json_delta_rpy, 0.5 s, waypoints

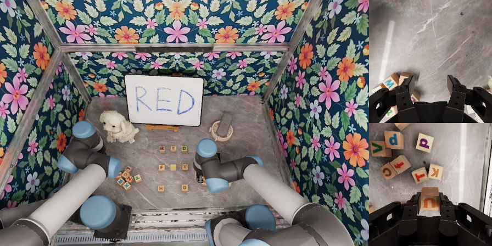R 218 -82 97, -1 4 -100, -100 0 1, 28. L 265 386 112, 0 0 -100, 92 38 0, 53. Camera -152 -16 1115, 55 1 -84, 5 -100 2

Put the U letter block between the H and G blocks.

{"right": {"position": {"x": -46.6, "y": 96.2, "z": -9.2}, "rotation": {"roll": 3.1, "pitch": -3.5, "yaw": -45.1}, "grip": 0.00}, "left": {"position": {"x": -0.1, "y": 0.6, "z": 0.0}}}
